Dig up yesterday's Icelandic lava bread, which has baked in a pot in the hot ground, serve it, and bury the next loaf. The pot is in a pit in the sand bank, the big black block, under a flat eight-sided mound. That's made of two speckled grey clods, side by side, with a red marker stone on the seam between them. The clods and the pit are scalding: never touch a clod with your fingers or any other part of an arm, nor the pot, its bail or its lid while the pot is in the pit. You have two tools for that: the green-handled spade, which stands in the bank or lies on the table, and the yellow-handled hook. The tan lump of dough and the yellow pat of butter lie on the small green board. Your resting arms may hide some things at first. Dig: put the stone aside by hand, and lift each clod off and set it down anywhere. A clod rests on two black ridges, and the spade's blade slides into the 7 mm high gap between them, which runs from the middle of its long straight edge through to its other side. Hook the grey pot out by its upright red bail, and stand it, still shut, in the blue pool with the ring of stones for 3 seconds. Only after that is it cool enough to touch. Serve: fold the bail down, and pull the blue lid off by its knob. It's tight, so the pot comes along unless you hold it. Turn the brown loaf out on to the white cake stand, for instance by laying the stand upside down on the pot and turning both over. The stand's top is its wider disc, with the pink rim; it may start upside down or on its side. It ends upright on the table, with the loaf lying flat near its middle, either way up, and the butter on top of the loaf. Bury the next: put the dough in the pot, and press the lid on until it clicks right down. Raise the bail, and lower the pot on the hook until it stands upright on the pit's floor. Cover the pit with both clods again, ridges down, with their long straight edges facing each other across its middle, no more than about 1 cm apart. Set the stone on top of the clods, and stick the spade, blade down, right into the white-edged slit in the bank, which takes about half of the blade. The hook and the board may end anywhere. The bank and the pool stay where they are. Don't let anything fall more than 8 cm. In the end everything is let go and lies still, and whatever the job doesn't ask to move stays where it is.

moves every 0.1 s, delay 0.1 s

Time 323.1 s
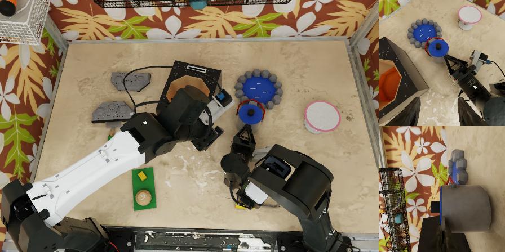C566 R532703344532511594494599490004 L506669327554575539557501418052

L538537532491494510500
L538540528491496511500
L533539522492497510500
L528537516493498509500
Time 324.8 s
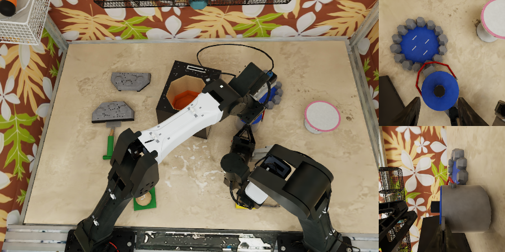C566 R531703344532511594494599490004 L534691348541585534562501421052

hold
hold
hold
hold
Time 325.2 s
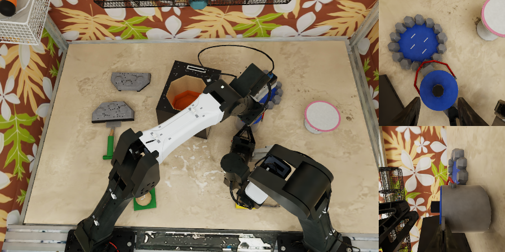C566 R531703344532511594494599490004 L534691348541585534562501422052

hold
L500508502499500501500
L502516504499500502500
L503521505
L504523506498500502500
L505518506
L507513507500500500500
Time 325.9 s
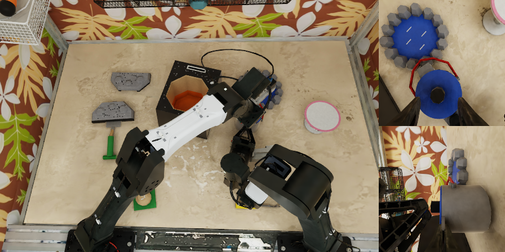C566 R531703344532511594494599490004 L534699348538587531562501422052

L506506506
L505500506
L503498504
L502498503
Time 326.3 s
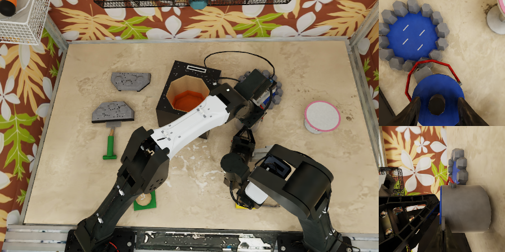C566 R531703344532511594494599490004 L535701349538587531562501422052

L502498503
L502499502
L502499502
hold
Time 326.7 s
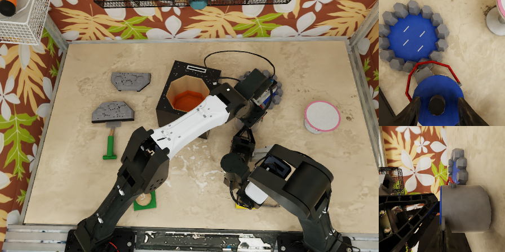C566 R531703344532511594494599490004 L535701350538587531562501422052

hold
hold
hold
L501500500500500500460
